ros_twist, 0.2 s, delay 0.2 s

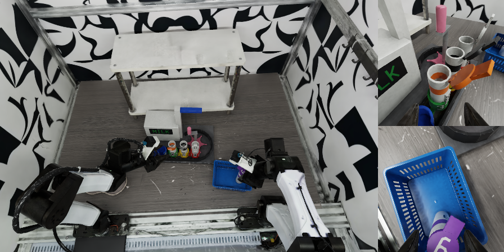R 151 -240 90, 24 42 -87, 87 -50 0, 56. L 256 72 102, 45 -82 -34, -87 -49 2, 55. Camera -144 -34 933, 53 -1 -85, -5 -100 -2

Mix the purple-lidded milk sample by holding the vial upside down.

right_twist: {linear: {x: 0.002, y: 0.000, z: 0.071}, angular: {x: 0.00, y: 0.00, z: 0.00}}
right_gripper: {position: 0.018}
left_twist: {linear: {x: 0.000, y: 0.000, z: 0.000}, angular: {x: 0.00, y: -0.01, z: -0.01}}
left_gripper: {position: 0.056}
